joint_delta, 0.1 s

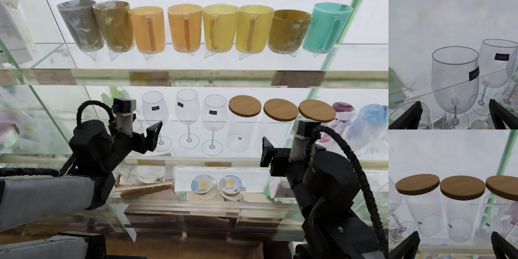R joints 11 23 5 10 10 2, 267 -210 132, 99 1 -13, 1 -100 -1, 93. L joints -3 67 12 51 18 1, 336 159 134, 93 -36 -8, -37 -93 0, 87. Camera -88 0 513, 72 4 -69, 4 -100 -1

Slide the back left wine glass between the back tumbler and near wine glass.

R500500500500500500501 L509402475412489502506
